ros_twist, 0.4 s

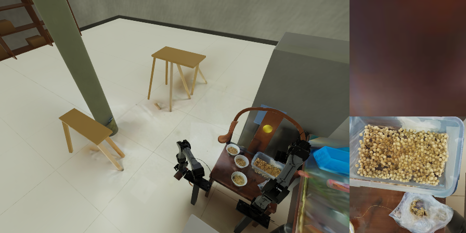R 277 -248 311, 44 3 -90, 4 -100 -1, 92. L 176 472 -400, -13 1 -99, -13 -99 0, 91. Camera -623 10 1265, 61 41 -67, 55 -83 0

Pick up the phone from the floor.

right_twist: {linear: {x: 0.000, y: 0.000, z: 0.000}, angular: {x: 0.00, y: 0.00, z: 0.00}}
right_gripper: {position: 0.092}
left_twist: {linear: {x: 0.005, y: 0.005, z: -0.028}, angular: {x: 0.00, y: 0.00, z: 0.00}}
left_gripper: {position: 0.092}
